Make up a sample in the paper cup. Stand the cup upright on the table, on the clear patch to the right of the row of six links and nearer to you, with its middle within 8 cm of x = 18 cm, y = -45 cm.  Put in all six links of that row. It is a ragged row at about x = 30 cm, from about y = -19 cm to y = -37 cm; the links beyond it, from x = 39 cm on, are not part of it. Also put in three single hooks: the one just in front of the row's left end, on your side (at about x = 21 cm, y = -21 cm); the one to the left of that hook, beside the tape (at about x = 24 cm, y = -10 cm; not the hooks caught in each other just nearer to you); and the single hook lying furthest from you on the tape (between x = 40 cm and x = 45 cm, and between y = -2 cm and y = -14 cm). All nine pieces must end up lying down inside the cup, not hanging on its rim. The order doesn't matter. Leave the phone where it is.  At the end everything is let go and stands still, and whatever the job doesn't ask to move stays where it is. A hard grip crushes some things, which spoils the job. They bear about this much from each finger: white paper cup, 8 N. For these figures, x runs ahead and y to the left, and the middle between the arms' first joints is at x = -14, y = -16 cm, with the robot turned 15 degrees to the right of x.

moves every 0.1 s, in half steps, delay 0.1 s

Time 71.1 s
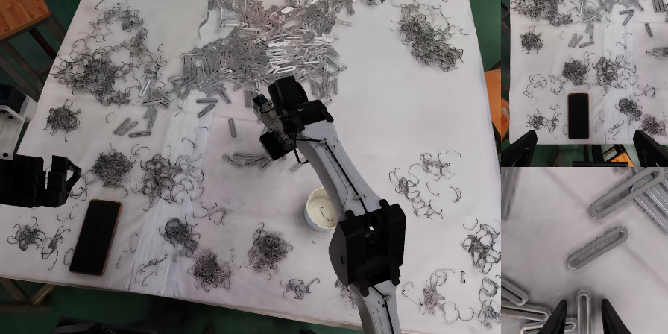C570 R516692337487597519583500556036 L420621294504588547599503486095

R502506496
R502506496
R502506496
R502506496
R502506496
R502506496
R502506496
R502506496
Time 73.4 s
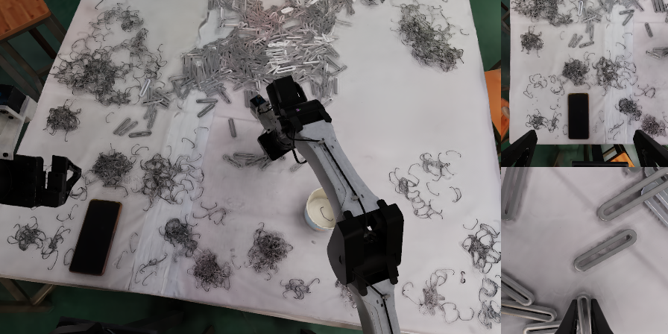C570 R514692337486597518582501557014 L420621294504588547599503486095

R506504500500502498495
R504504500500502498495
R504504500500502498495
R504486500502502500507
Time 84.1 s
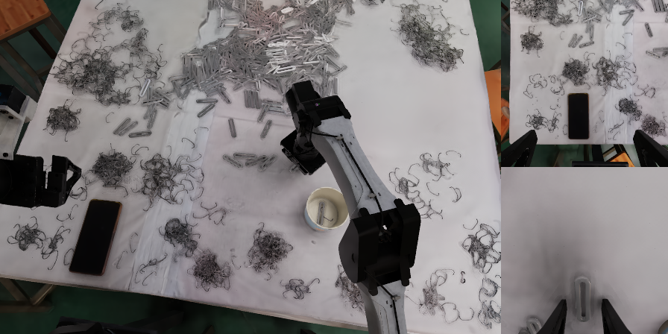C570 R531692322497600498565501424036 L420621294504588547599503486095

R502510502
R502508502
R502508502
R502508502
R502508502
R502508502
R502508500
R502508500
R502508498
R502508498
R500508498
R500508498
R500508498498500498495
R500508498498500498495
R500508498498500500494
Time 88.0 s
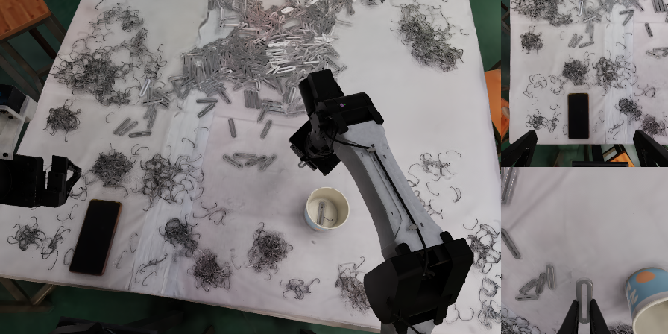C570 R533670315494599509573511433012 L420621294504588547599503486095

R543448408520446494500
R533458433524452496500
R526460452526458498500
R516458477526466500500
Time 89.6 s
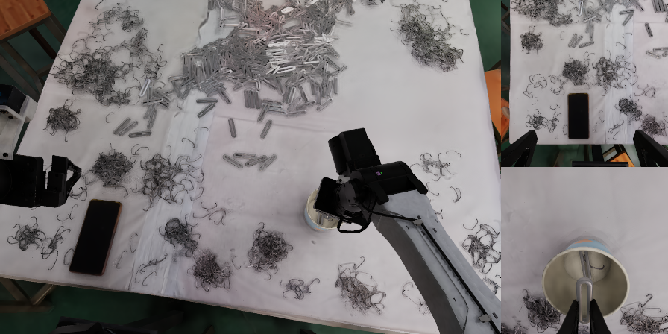C570 R543670290495599509594508467012 L420621294504588547599503486095

R500478504508500501500
R500494504
hold
hold
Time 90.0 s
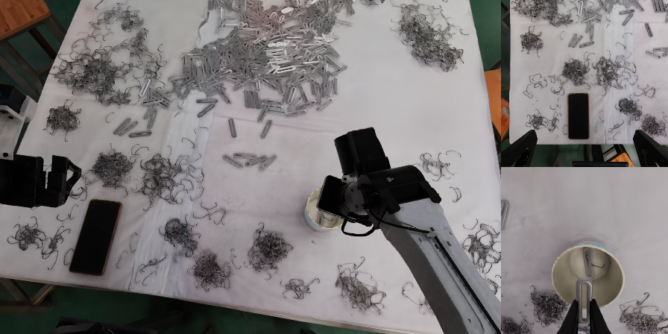C570 R543666291494599514594510468012 L420621294504588547599503486095

hold
R500518502494500498500
R500536502488500497500
R500560502482500495500
R500578502475500494500
R500578502475500494500
R500572504480500496500
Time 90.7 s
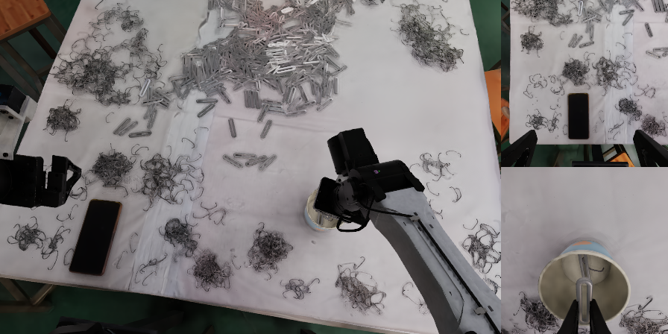C570 R543675290496600505594505467012 L420621294504588547599503486095

R500554506484500497500
R500540506488500497500
R498528506492500499500
R498522502492500499500
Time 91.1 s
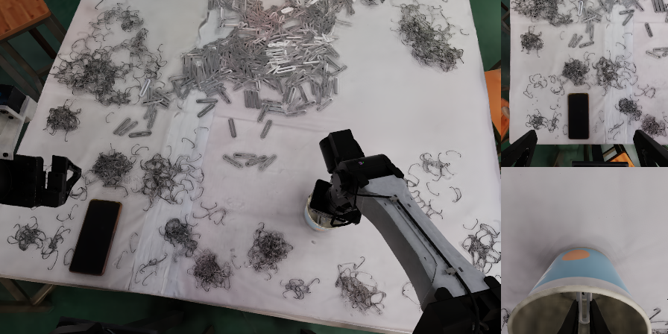C570 R544683291498600497594501467012 L420621294504588547599503486095

R498516500494500498514
R498512500494500498508
R500510498
R500510498
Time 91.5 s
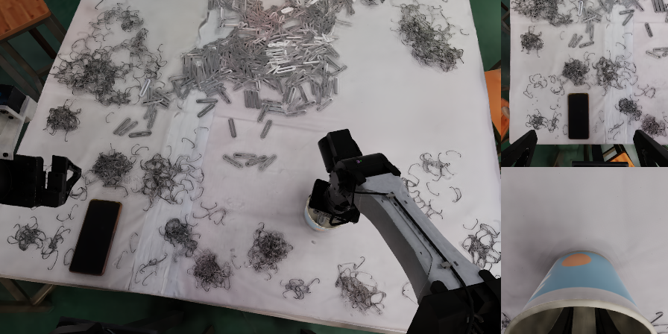C570 R544684291498600497594501467022 L420621294504588547599503486095

R500510498
R500508498
R500506498
R500482496504500502500 L509512511500506502495
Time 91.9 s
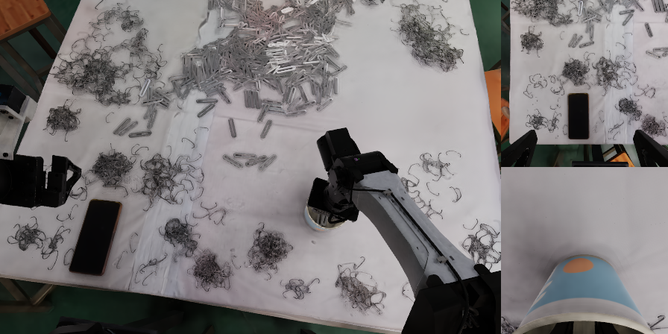C570 R543685292498600496594500467021 L420621294504588547599503486095

R500460494510500503500 L518524525500514502495
R500422494522500504500 L536548549498526504494
R500384494535500507500 L552566570499536508494
R513370487539500507525 L568584595499548510494
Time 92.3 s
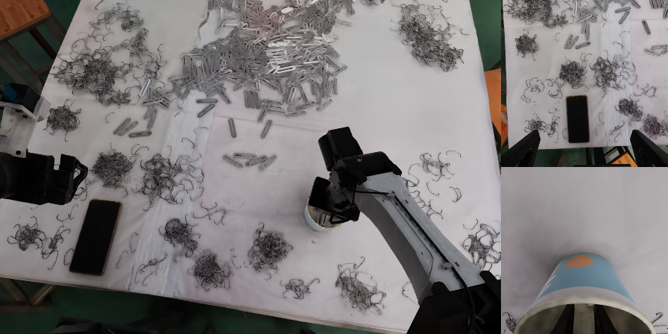C570 R543683292498600498594501467021 L421623295505588547598504482089

R527378482535500505525 L575594608503556510494
R563408461524500496514 L578596618505560512494
R594430448517502489500 L580596620507562509494
R621436432513500483500 L586594619509564509494
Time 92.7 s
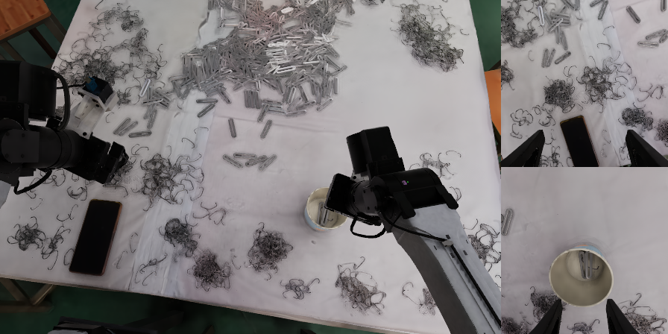C570 R548662291495598519594511467045 L434641311513591539589507454079

R631426427516498481500 L586592619509566509494
R625426430516496481500 L588584621511568507494
R615432432514494481500 L590578623513568507494
R592448442511490485500 L590580617510568505494
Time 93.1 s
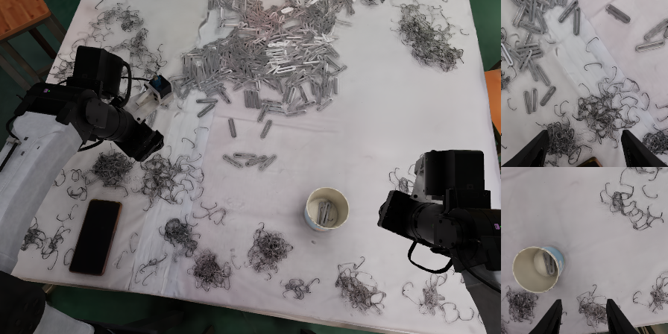C570 R570650282505596528593506464045 L447658329519593532569510429071

R576460452507490487500 L589584609507566507494
R551470464505488490500 L582582594504562506494
R534474473507488493500 L572578576500556506494
R521474482508490495500 L552574544494544504494
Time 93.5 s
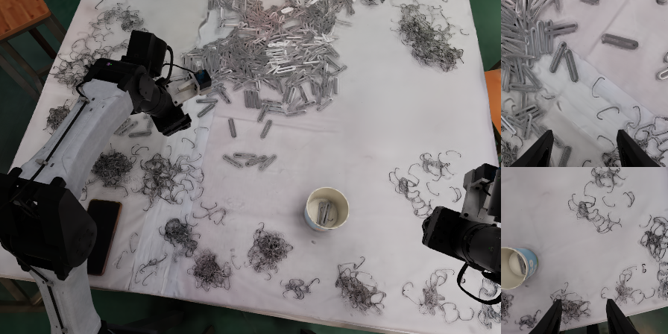C570 R584644274512595530593500464045 L460672348524592529544516412062

R513474487510492497500 L536570523490534505494
R507476491510494499500 L522564498486524503494
R504474496512494499500 L513556489484516503494
R500476498512494501500 L511546483486510501494
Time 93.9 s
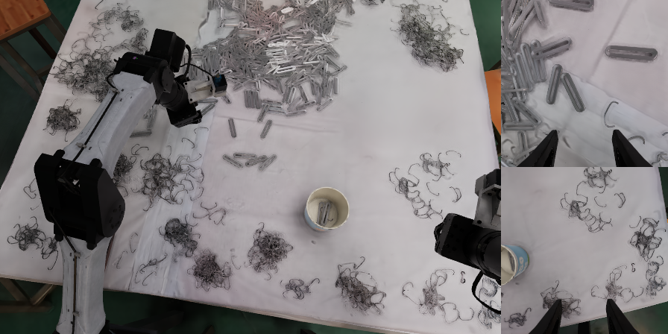C570 R588643272513595530594498465045 L465681355525594525530516406053

R496476500512494501500 L511538485488508499494
R492478503512496501500 L509532485488506499494
R490480505510496501500 L509530485488504499494
R490480505510496501500 L509528485490504499494
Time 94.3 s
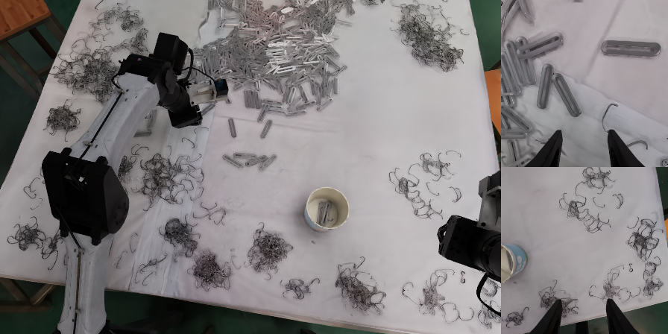C570 R589643271513594530594497466045 L465685355525594522528514405045

R492480505510498501500 L509522485490504499494
R492482505510498501500 L509520487492504499494
R494486504508498501500 L509520487492504497494
R498494504 L509520487492504497494
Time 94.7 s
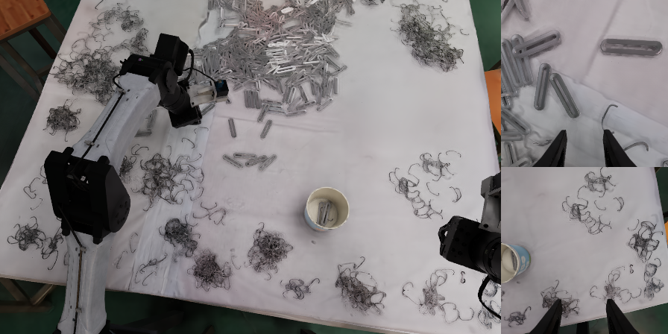C570 R588641271513594533594499467045 L465685355525595521528513405036

R500498506 L509518487492504499494
R500500506 L507512491494502498494
R502500504 L506504496498502498494
R502500504 L502496500500500498494
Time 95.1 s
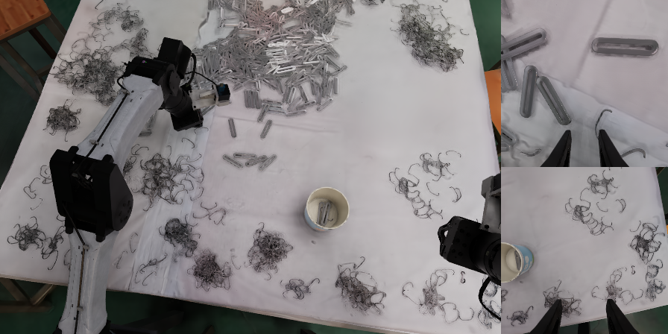C570 R587640271512593534595500468045 L466689353526595517527510404027

L498494502502500500494
L498494502502500500495
L498494502
L498496502
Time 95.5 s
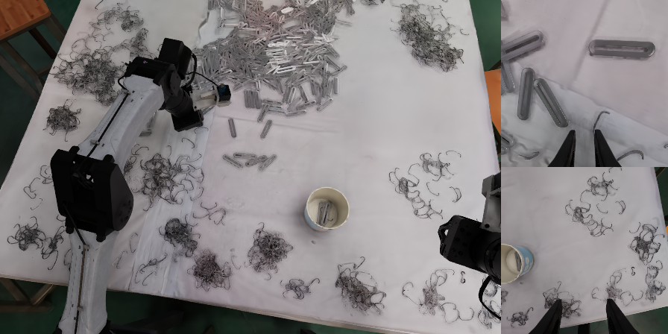C570 R588640272512593535595500468045 L466689353526595516526509404020

L498496502
L498496502
L498496502
L498496502
L498496502
L498492494500500504500
L497488488499500508500
L495496484497502510500
L495504482495502512500
L497512484495502510500
L495518488495500508500
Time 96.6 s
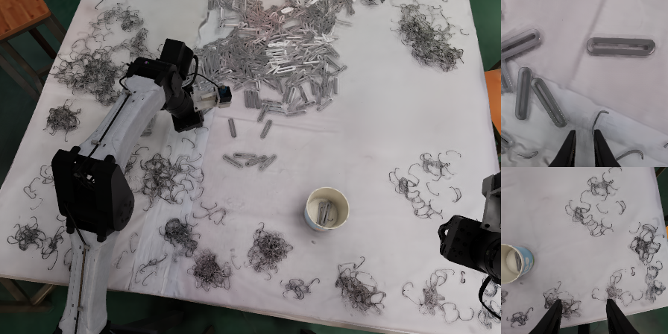C570 R588640272512593535595500468045 L466689352524596516525510404020

L493524491493500507500
L493530491493500507500
L493534491493500507500
L493536491493500507500
L493536491493500507500
L493536489491500507500
L493536487491500507500
L493536489491500507500
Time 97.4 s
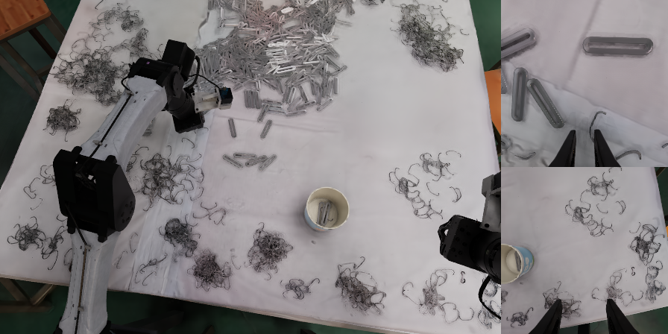C570 R588640272512593535595500468045 L466690352523596515525509404020

L493532491493500507500
L495526492495500506500
L498512496
L498512496
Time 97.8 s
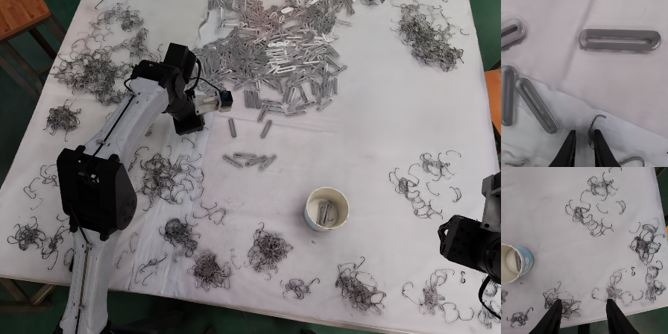C570 R588640272512593535595500468045 L466692351522597514525508403020

L498512496
L498512496
L498512496
L498512496
